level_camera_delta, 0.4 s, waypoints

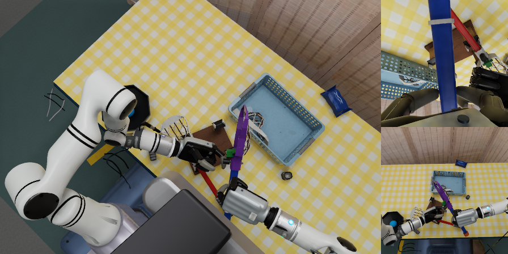R 124 875 32, -6 84 55, -98 -15 11, 21, tips -10 80 126, -9 126 135, -15 89 80, -33 88 75, -52 93 72. L 79 859 83, 56 -49 -67, 77 60 21, 30, tips -7 74 129, -5 128 137, 5 90 80, 22 91 75, 41 97 72. Camera 1110, 0 97 23, 100 0 0

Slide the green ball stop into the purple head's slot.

R474490518509497524479t500499500i500499500r500500500 L495500505510519483508t500500500i500500500
